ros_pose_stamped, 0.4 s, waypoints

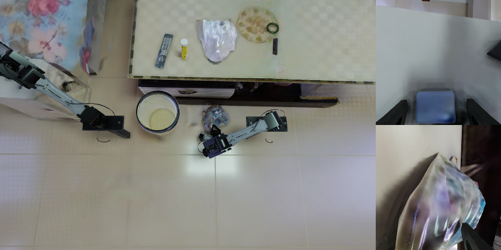R 49 -201 35, 86 8 -50, 50 -6 86, 55. L 274 942 450, -8 58 -81, 99 12 -1, 73. Camera -222 -12 1409, 21 0 -98, 1 -100 0
right_pose: {position: {x: 0.0486, y: -0.2006, z: 0.0346}, orientation: {x: 0.616, y: 0.609, z: 0.385, w: 0.319}}
right_gripper: {position: 0.0553}
left_pose: {position: {x: 0.2740, y: 0.9424, z: 0.4503}, orientation: {x: -0.633, y: -0.712, z: -0.198, w: 0.232}}
left_gripper: {position: 0.0735}

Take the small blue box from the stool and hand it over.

right_pose: {position: {x: 0.0522, y: -0.1891, z: 0.0338}, orientation: {x: 0.623, y: 0.606, z: 0.386, w: 0.310}}
right_gripper: {position: 0.0547}
left_pose: {position: {x: 0.2731, y: 0.9415, z: 0.4456}, orientation: {x: -0.635, y: -0.712, z: -0.192, w: 0.231}}
